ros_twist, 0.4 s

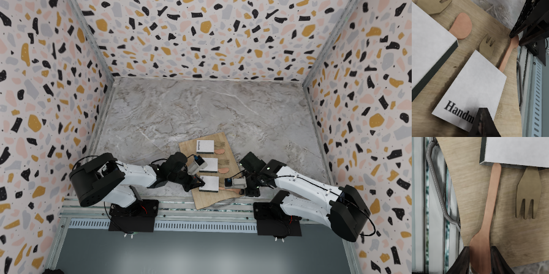R 79 -151 33, -6 33 -94, 100 7 -4, 25. L 104 19 40, -4 -80 -59, -75 -37 55, 0. Camera -190 14 960, 50 -1 -87, 2 -100 2

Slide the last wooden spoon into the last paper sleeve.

right_twist: {linear: {x: -0.005, y: 0.007, z: -0.002}, angular: {x: 0.00, y: 0.00, z: 0.00}}
right_gripper: {position: 0.010}
left_twist: {linear: {x: 0.000, y: -0.001, z: 0.000}, angular: {x: 0.00, y: 0.00, z: 0.00}}
left_gripper: {position: 0.000}
